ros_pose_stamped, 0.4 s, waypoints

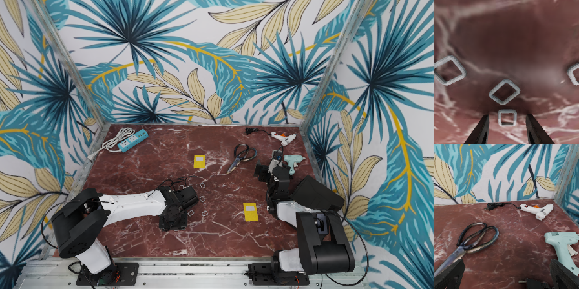R 395 -306 133, 96 -8 -28, -9 -100 -2, 92. L 163 86 14, -1 1 -100, 9 -100 -1, 39. Camera -116 -59 882, 63 -2 -77, 0 -100 2
right_pose: {position: {x: 0.3955, y: -0.3059, z: 0.1329}, orientation: {x: 0.799, y: -0.042, z: 0.599, w: 0.018}}
right_gripper: {position: 0.0924}
left_pose: {position: {x: 0.1627, y: 0.0859, z: 0.0135}, orientation: {x: -0.999, y: -0.044, z: 0.005, w: 0.007}}
left_gripper: {position: 0.0392}

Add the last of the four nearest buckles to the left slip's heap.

right_pose: {position: {x: 0.3955, y: -0.3059, z: 0.1332}, orientation: {x: 0.799, y: -0.042, z: 0.600, w: 0.019}}
left_pose: {position: {x: 0.1627, y: 0.0859, z: 0.0134}, orientation: {x: -0.999, y: -0.044, z: 0.006, w: 0.008}}
left_gripper: {position: 0.0000}
